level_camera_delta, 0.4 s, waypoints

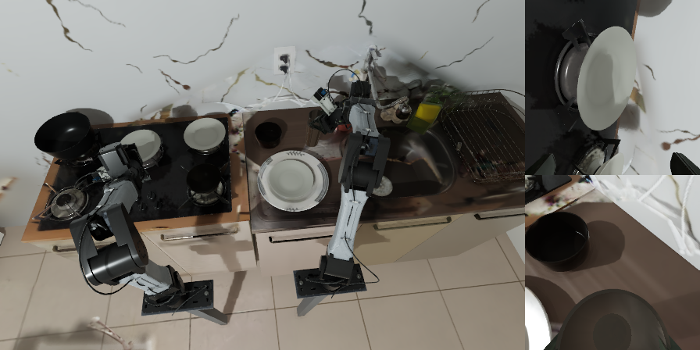R 181 775 720, -60 63 48, 61 -2 79, 57. L -450 752 536, -29 55 78, -20 -84 51, 84. Camera 902, -2 85 53, 100 3 0

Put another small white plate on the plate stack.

R501503499499500501522 L500501500500500500499
